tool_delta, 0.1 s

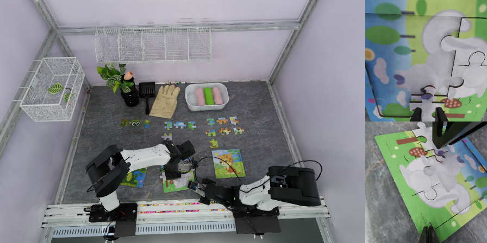R 50 951 244, -68 60 41, 33 -24 91, 0. L -49 937 302, -1 100 -1, 18 -1 -98, 14. Camera 970, 0 85 53, 100 0 0

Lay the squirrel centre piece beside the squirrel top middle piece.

R498499500501498499500 L506498503502504503513
